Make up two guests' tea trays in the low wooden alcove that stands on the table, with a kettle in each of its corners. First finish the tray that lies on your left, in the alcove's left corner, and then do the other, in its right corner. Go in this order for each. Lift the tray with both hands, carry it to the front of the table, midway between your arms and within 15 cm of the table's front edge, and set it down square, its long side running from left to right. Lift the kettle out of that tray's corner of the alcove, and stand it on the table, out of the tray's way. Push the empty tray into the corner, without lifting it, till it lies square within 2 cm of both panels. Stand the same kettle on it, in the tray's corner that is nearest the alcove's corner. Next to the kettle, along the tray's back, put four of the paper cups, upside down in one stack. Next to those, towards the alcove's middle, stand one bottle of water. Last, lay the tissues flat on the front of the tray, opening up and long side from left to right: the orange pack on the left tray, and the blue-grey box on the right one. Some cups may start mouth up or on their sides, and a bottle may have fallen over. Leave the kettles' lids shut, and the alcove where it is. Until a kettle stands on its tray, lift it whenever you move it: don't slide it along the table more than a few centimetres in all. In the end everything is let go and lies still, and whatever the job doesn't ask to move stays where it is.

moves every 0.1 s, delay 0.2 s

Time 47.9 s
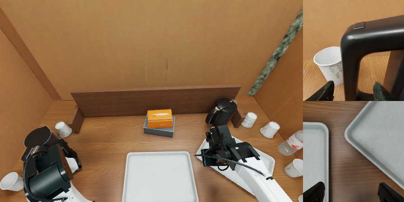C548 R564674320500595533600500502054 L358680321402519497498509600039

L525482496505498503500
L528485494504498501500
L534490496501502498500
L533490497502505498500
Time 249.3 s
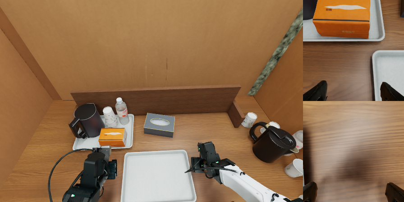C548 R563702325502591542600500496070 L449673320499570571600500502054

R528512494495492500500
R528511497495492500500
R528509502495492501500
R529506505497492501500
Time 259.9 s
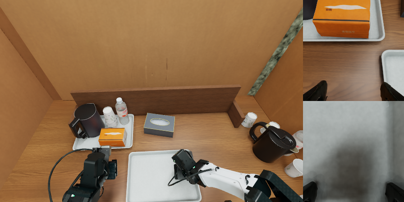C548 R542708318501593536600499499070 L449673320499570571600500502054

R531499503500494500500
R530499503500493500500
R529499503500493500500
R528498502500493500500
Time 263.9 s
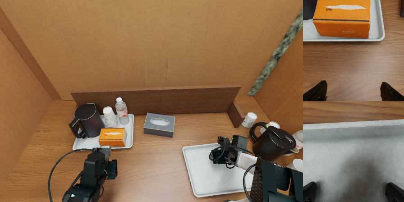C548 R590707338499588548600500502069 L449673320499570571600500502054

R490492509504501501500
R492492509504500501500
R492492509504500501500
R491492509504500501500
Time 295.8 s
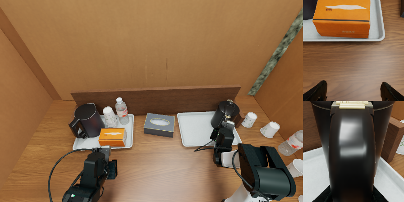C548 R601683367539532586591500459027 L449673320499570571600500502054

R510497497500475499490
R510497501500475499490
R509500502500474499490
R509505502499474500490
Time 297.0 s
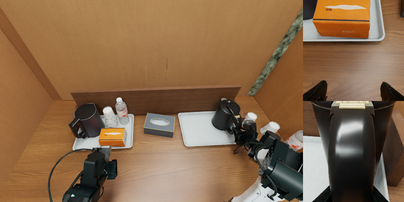C548 R617683367483534593598500518027 L449673320499570571600500502054

R498504499502483502490
R497504499502484502490
R497503498502485502490
R497503498502486502490
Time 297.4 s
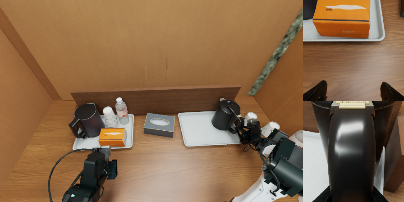C548 R621683368469534589594500533027 L449673320499570571600500502054

R497503499503488502490
R497503499503488502490
R496503498502489503490
R496503498503490502490
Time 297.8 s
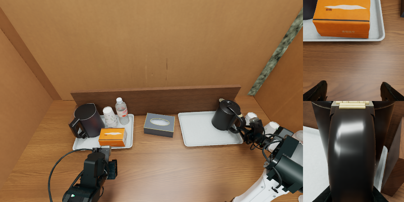C548 R623683369461534585591500542027 L449673320499570571600500502054

R495503498503491502490
R495503498503492503490
R495503498503493503490
R495503498502494503490
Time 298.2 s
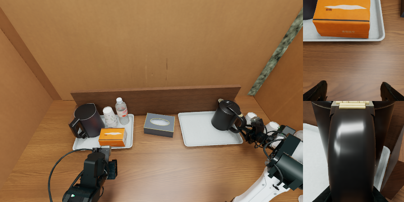C548 R624683369455534583588500548027 L449673320499570571600500502054

R495504497502494503490
R496503497502495503490
R493502498502495503490
R489502498502496503490
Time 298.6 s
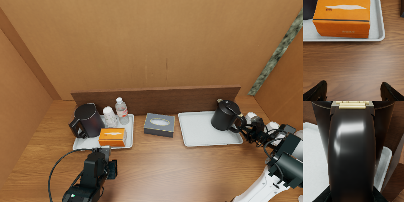C548 R624683370453534581586500550027 L449673320499570571600500502054

R489502498502496503490
R489502497501496504490
R489502497501496504490
R489502498501496503526
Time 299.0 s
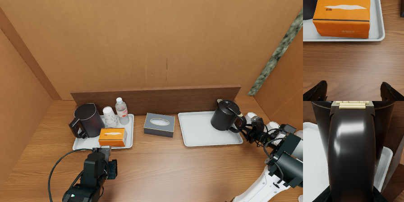C548 R624683370452534581586500551027 L449673320499570571600500502054

R490502498502496503526
R490501498502497503517
R493502498501498503500
R495503497500499503500
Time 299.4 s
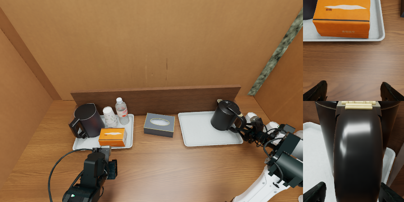C548 R623683370451534580585500553051 L449673320499570571600500502054

R496504498
R497504498
R499503499
hold
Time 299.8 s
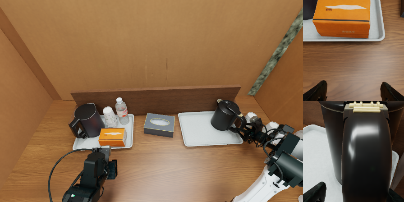C548 R621684369448532580584502554051 L449673320499570571600500502054

hold
hold
R507498496
R514495492
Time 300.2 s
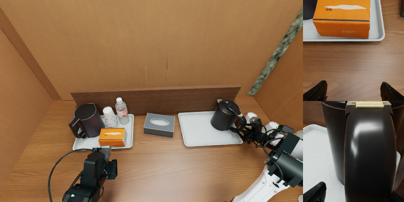C548 R621684369448532580584501554051 L449673320499570571600500502054

R518494489
R523492489503501497500
R524486486503505495500
R523478484501508493500
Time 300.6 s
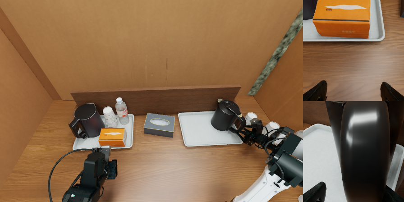C548 R622685366446533578584508554052 L449673320499570571600500502054

R523477482497513494500
R523475482495518494500
R526476482492522496537
R527481481489526499537
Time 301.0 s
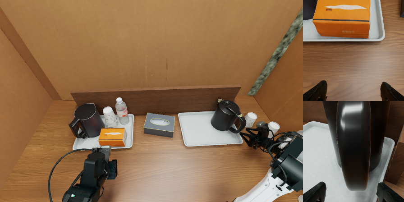C548 R628683361455535582589504546052 L449673320499570571600500502054

R530485482489528500517
R532488483489529500500
R533489487490530500500
R534491490491530499500
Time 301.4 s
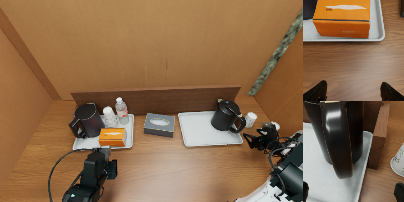C548 R633679356475542587597505525087 L449673320499570571600500502054

R532491495492531499500
R530492498493531499500
R531492500495531499500
R531491500496531499500
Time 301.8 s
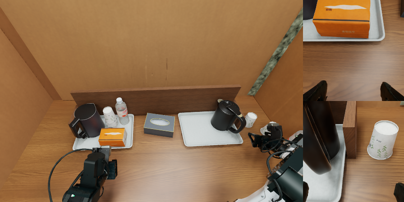C548 R641680355496548588600504503087 L449673320499570571600500502054

R532495499496533499500
R533497499496533499500
R532504500496534499500
R532511500495534500500
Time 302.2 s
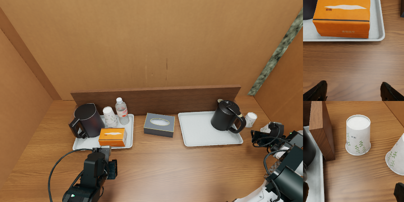C548 R648681357521552583597503474087 L449673320499570571600500502054

R533511501497534500500
R535506503499535499500
R537495504501535497500
R537488506503535495500
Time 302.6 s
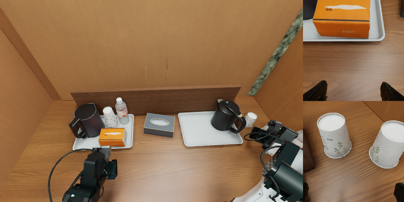C548 R653687360541556572587502450087 L449673320499570571600500502054

R539487507504533495500
R538490506504530495500
R533491503503525496500
R530489502503518496500
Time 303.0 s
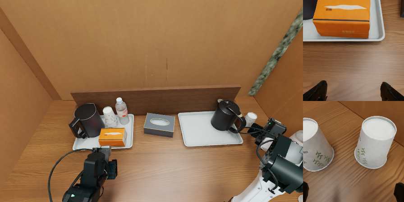C548 R659690364558556559571500430087 L449673320499570571600500502054

R527486502503513495500
R525487502503509495500
R523488501502508496500
R523487502502507496500
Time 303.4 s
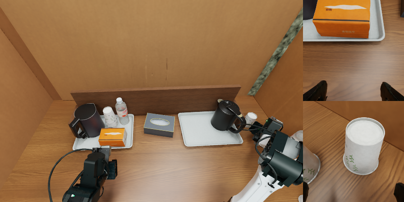C548 R663692365564555553564500423087 L449673320499570571600500502054

R523485502503507496500
R522487501502506496500
R521488499502506496500
R520486498502506496500
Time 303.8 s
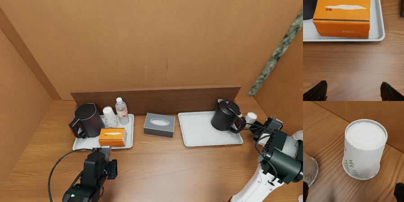C548 R665693367565555553563500423087 L449673320499570571600500502054

R519484498502506496500
R518482498503506496500
R517483498502506496500
R517484497502506496500
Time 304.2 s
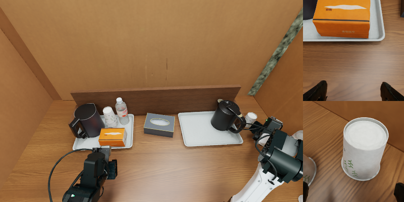C548 R666693367565555553563500423088 L449673320499570571600500502054

R517484497502506496500
R514487497502505497500
R509492497501504498500
R504496498
